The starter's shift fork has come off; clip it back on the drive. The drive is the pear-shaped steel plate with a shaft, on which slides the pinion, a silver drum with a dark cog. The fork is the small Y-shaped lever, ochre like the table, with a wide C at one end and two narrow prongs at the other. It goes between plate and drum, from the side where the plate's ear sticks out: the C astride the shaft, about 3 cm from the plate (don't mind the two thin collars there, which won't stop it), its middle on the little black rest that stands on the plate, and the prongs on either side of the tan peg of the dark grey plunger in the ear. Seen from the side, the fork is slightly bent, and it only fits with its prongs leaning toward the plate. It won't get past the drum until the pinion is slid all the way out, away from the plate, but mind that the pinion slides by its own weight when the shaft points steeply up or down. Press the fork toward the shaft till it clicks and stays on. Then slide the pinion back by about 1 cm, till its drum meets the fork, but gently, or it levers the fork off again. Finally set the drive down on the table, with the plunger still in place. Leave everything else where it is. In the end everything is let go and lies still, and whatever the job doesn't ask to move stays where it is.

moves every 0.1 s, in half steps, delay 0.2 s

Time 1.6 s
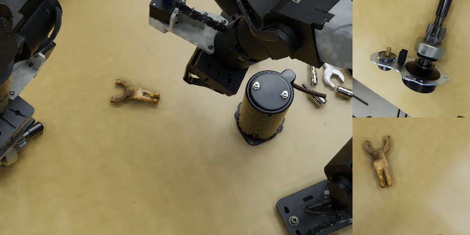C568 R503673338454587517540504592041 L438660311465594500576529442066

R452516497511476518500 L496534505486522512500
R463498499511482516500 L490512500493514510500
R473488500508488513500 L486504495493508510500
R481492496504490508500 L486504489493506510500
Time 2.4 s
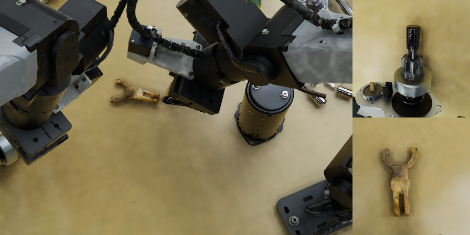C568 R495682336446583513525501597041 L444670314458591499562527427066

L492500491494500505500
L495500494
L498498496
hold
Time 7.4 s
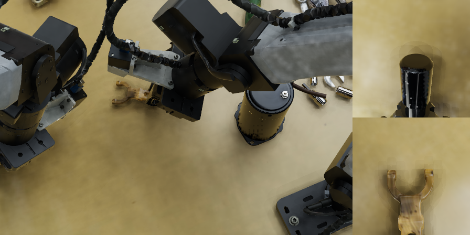C568 R488688335444583509517501599016 L436685313463593495561520423044

R498440476514446515490 L535410487520550447490
R497442468514444515490 L544422481519552444490
R497444465514444515490 L552432477521554443490
R497448460514442515490 L561440479520554440490
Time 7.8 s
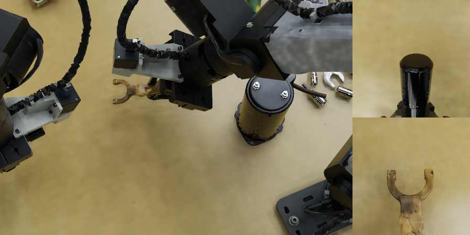C568 R489681334439579502497495600016 L439677309489599502550507414044

R499450459514442515490 L568444479524554438490
R498452456512444517490 L574446481527552435490
R497452455512444517490 L580446483527552430490
R495454451512444517490 L585444484530552427490
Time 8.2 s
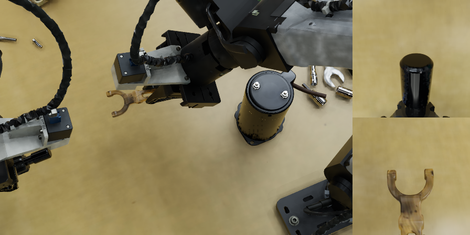C568 R488676330435576490471488595016 L444673301516599502530498405044

R493456450512444517490 L588444486529552425490
R493460447510444517490 L592444484531554423490
R492466441510442517490 L595442484531554419490
R489472439508442516490 L596440485533554417490
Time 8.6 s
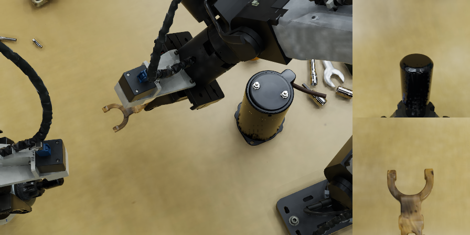C568 R487671325434573480450479584016 L451673294542591499509494401044

R489480439509444514490 L596440482532552414490
R487486440508444513490 L599438485532552411490
R488490443508444513490 L599442482530552410490
R488492453506452512490 L588448486526546419490
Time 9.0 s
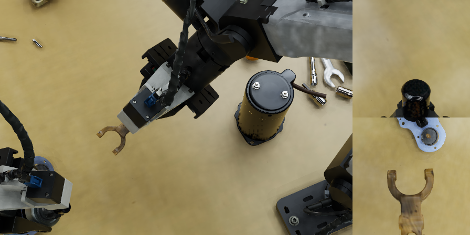C568 R484669318437570468432469566016 L459673288565575491486500401044

R491492458504460511490 L575452487523540430490
R497490470501474508490 L557454491517530448490
R501488478498484506490 L542456494515520461490
R504488485495490504490 L531456499511512468490
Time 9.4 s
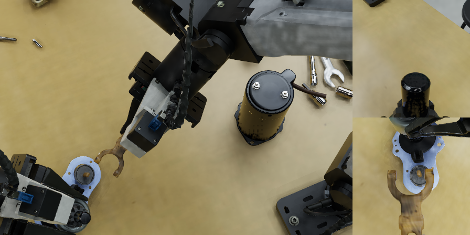C568 R482669312441570458421462548016 L468672287581556482471513405044

R502488487493494502490 L527458500509510472490
R502488487493494500490 L526458499508508473490
R502488487493496500490 L526458499506508475490
R503490490493496500490 L523460500505506476490
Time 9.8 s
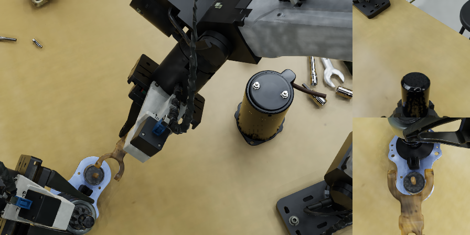C568 R482669312442569457420460545016 L469672286583552480467517407044

R504494491496498499490 L520462500503504480490
R502498494 L516466502502502481490
L513468502500502483490
L510472500501502486490
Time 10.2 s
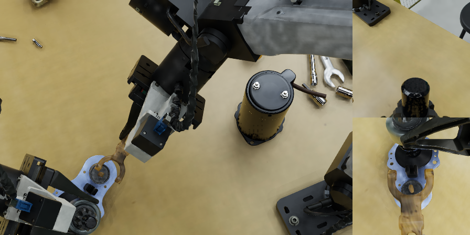C568 R482668310443568454419462545016 L471671286584550480466520408044

L507476500500500490490
L505482504500500493490
L502486504
L502490504
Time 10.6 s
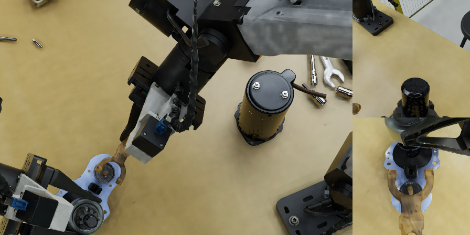C568 R482668310443568454419462544016 L472669286587545479466521408044

L500494503
L500496503
hold
hold
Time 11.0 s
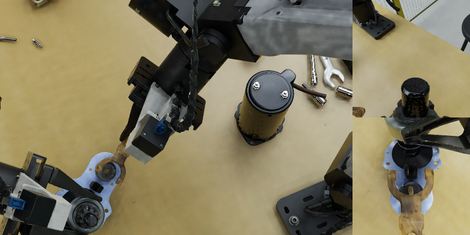C568 R482668310443568454419462544016 L473667286588543479467522408044

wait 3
R491506488499500504490
R483512480500500507490
R480518473497502508490
R486522472495504506490
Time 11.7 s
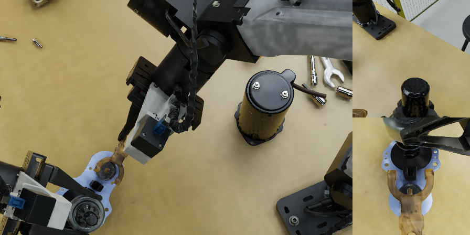C568 R481668309442567454419460544016 L473667286588543479467522408044

R489518482496506505490
R490512487496506505490
R491508488
R489506484
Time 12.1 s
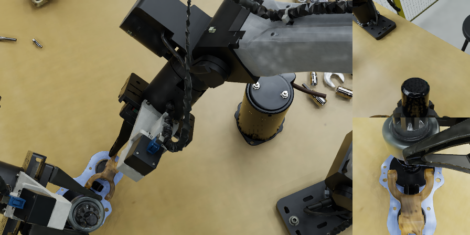C568 R478670305440565453420458544016 L473667286588543479467522408044

R492506484
R492504487
R494504488
R496504489
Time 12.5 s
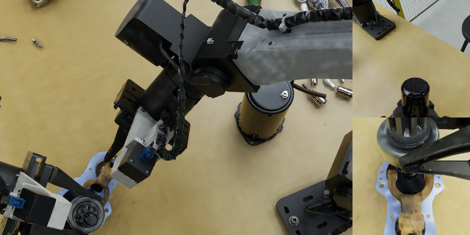C568 R477671304439565454421458545016 L473667286588543479467522408044

R499504492
R502504497
R503506500
R504506498
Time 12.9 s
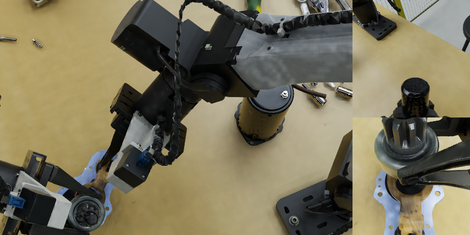C568 R476671302439564454421458545016 L473667286588543479467523408044

R504506498
R504504498
R504502498
hold
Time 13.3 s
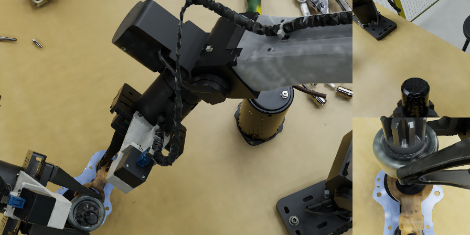C568 R476671302438564454422457545016 L473667286588543479467523408044

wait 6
R501504498
R500504500502498501490
R497506498
R492508494
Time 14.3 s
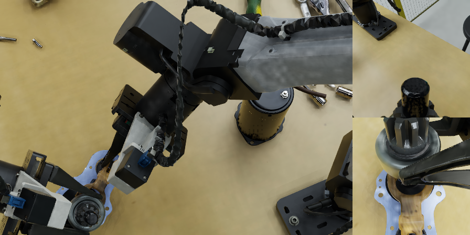C568 R476672302438564454422457546016 L473667286588543479467523408044

R487510490
R485512486
R486512489
R486514492
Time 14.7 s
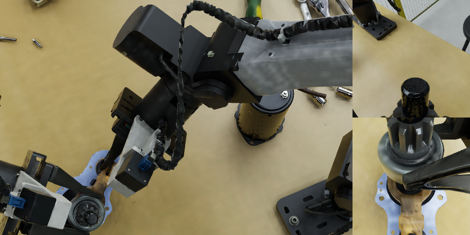C568 R475672301438563453422456545016 L473667286588543479467523408044

R486518492
R484522491
R486520495 L502498504
R488516496 L504496505505500496490
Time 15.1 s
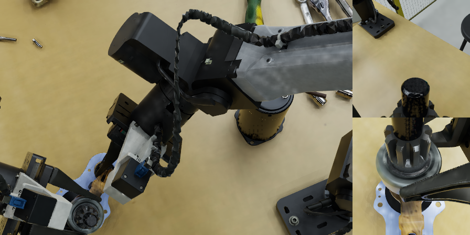C568 R474672299438562453422456545016 L472667285587544479467520408044

R491514498 L504494508506502495490
R491514498 L504494508506502495490
R491514498 L505494506506502495490
R491514498 L505492506506502495490
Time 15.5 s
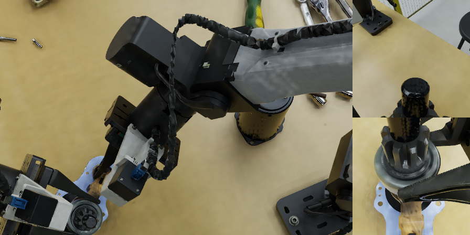C568 R474672298438562453422457545016 L472668285586546478467519408044

R492514497 L505492506506502495490
R495510496 L507490508506502492490
R496508495 L506490509506502492490
R498506493 L506490509507502490490
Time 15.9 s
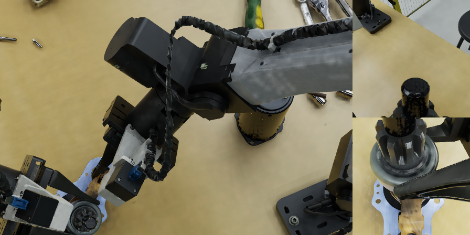C568 R473673299437563454422456546016 L472668285586546478467518407044

R498506493 L507488508506500492490
R498504493 L506486509506500492490
R496504495 L506486509506500492490
R496504495 L506486509506500492490
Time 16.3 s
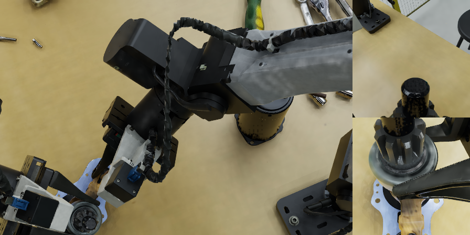C568 R473673299438564455422457546016 L472669285586546478466518408044

R496504495 L506486509506500492490
R498504493 L506486509506500492490
R498502493 L506486509506500492490
R499504494 L506486509506500492490
R499502494 L506486509506500492490
R498502493 L506486509506500492490
R504498501 L506486509506500492490
R511492506 L506486509506500492490
R519488512 L506486509506500492490
R524486515 L507486508506500492490
R522484511 L505486504503500492490
R520484510 L502488497
R518482509 L498494493
R518484509 L496498492493500502490
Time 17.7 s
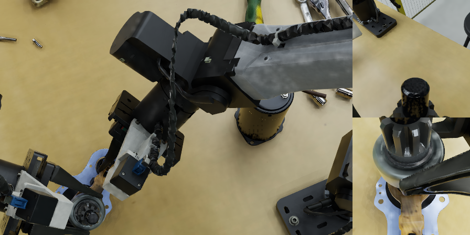C568 R475673301438565455422457546016 L473668287588544480467525409044

R514488505 L494500491494500505490
R509492502 L494502491494500505490
R503492500 L496504492494498505490
R501494498 L496506492495498506490
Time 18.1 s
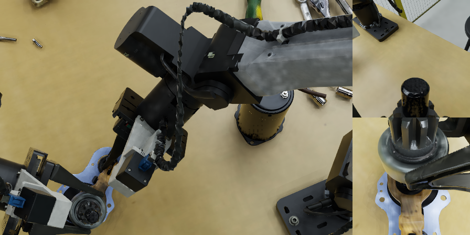C568 R476673302438564454422457546016 L473667287588542479467525409044

R500494500 L496506495496498505490
R500494503 L495508496
R502494504 L497510498
R501494506 L497510498
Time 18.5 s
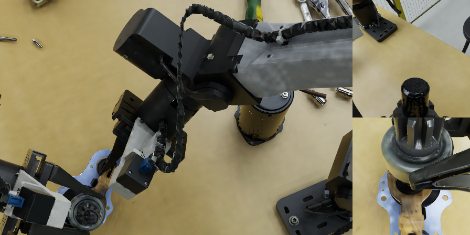C568 R476673301438564453422457545016 L473666286588542479467523408044

R501494506 L497510498
R501494506 L497510498
R502494504 L497510498
R502494504 L498508499
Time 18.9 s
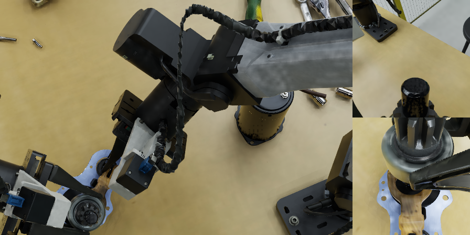C568 R476673301438563453422457545016 L473666286588542479467523408044

R502494504 L498508499
R501494506 L498508499
R499494504 L498508499
R498492503 L497506498
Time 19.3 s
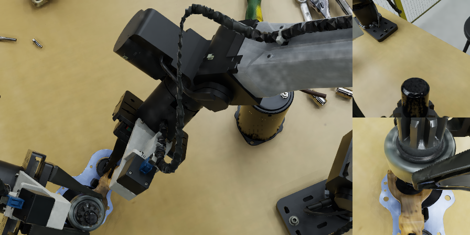C568 R476673301439564453421458545016 L473666286588542480467524409044

R498492503 L497506498
R496494502 L497504498
R498498503 L500504497
L500502497
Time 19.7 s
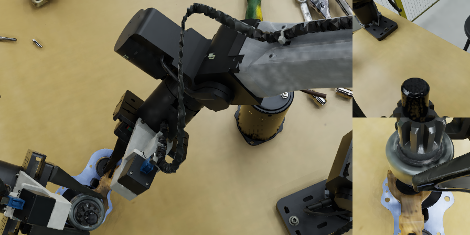C568 R476672301439564453421457544016 L473667286588543480467524409044

hold
hold
hold
hold
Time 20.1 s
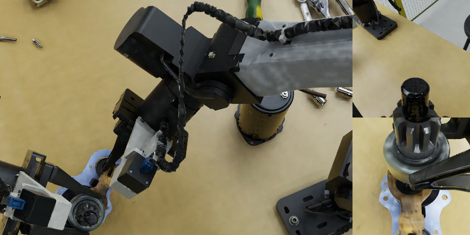C568 R476672301439564453421457544016 L473667286588544480467524409044

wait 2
R496500502
R493498502
R493500502
R492504501
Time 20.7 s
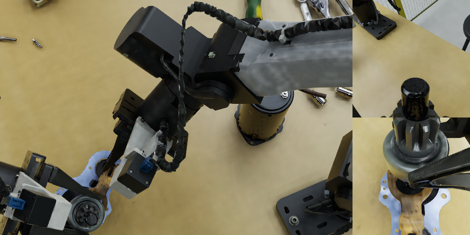C568 R476672301438564453422457544016 L473667286588544480467523408044

R496510499
R494514498
R496512499
R496512499
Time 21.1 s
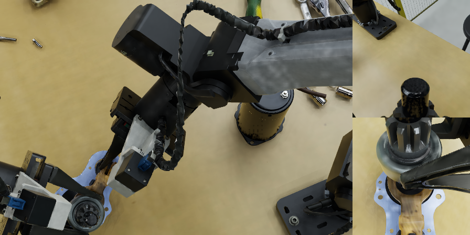C568 R475671301438563454422456544016 L473667286588544480467523408044

R498510499
R498510499
R498510499
R498510499
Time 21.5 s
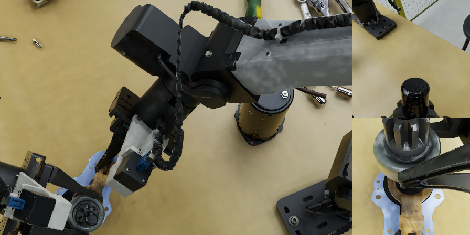C568 R475672302438563454422455544016 L473667286588544480467523408044

R501508498
R500504500
hold
hold
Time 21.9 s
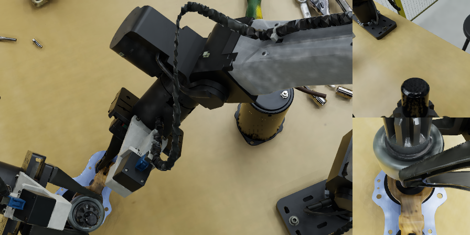C568 R475673302438563454422456544016 L473667286588544480467523408044

R501504498
R502504497
R500506493
R500508490
R499510484
R500514480
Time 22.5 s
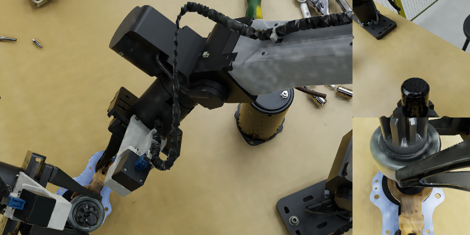C568 R474673302437563454422455545016 L473667286588544480467523408044

R502516484
R503520482
R502520481 L502496504
R501520478 L504496505
